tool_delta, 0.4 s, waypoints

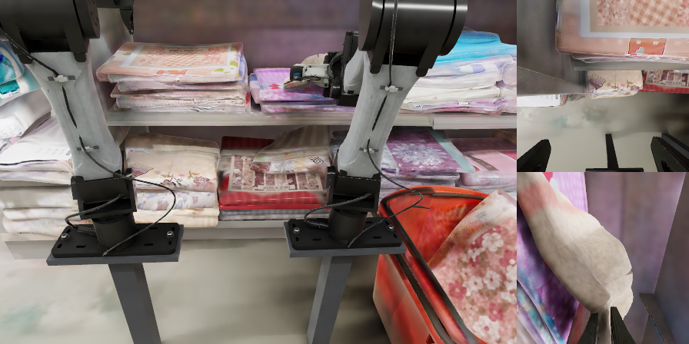R 189 212 820, -7 9 99, -1 -100 9, 12. L -292 108 667, -4 88 46, 100 0 8, 92. Camera 319, 2 54 84, 100 -3 0

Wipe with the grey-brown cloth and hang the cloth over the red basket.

R502504499498501500488 L500500500
